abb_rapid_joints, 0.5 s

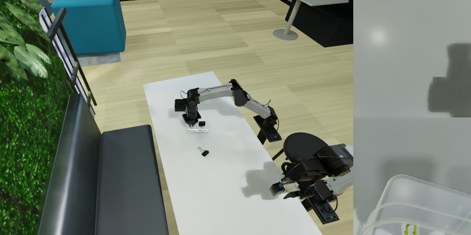R joints -13 146 132 -77 0 70, 473 -340 17, -2 0 -100, -99 -12 2, 16. L joints -2 74 76 -74 -2 -6, 262 226 204, 30 2 -95, 7 -100 0, 26. Camera 727 422 979, -14 -66 -74, -98 22 -1
T_ROB_R: MoveAbsJ [-13.1,145.8,131.7,-77.0,0.1,70.1], vmax, fine, tool0;
T_ROB_R: g_MoveTo 16.4;
T_ROB_L: MoveAbsJ [-2.0,73.8,75.6,-74.5,-1.8,-5.7], vmax, fine, tool0;
T_ROB_L: g_MoveTo 26.2;

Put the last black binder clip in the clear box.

T_ROB_R: MoveAbsJ [-12.8,136.5,129.0,-77.0,0.1,70.2], vmax, fine, tool0;
T_ROB_R: g_MoveTo 16.1;
T_ROB_L: g_MoveTo 25.6;
